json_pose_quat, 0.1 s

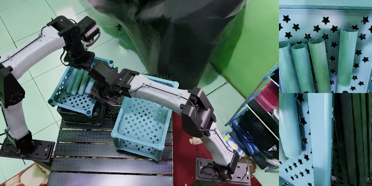R 199 129 136, 10 54 -83, -16 -82 -55, 50. L 308 193 181, 8 0 -100, -17 -99 -1, 35. Camera -216 -87 984, 48 5 -88, 11 -99 0
{"right": {"position": [0.199, 0.129, 0.136], "rotation": [0.287, -0.953, 0.091, -0.023], "gripper": 0.050}, "left": {"position": [0.308, 0.193, 0.181], "rotation": [0.003, -0.995, 0.086, -0.042], "gripper": 0.035}}

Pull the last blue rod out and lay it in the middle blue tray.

{"right": {"position": [0.198, 0.123, 0.158], "rotation": [0.299, -0.950, 0.089, -0.028]}, "left": {"position": [0.307, 0.211, 0.221], "rotation": [-0.013, -0.989, 0.091, -0.112], "gripper": 0.036}}
